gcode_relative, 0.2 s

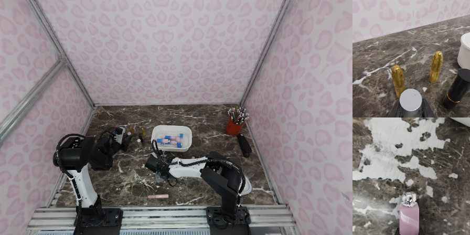R 204 -1 19, 32 10 -94, 33 -95 1, 18. L 424 227 57, 83 -49 -26, -51 -86 0, 24. Camera -115 -56 885, 64 -1 -77, -1 -100 1

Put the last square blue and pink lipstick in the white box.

T1 G91 G1 X0.0 Y0.0 Z0.0 A0.0 B0.0 C0.0 S0.0
T2 G91 G1 X-3.0 Y-0.3 Z-5.4 A0.2 B1.2 C-0.1 S49.7
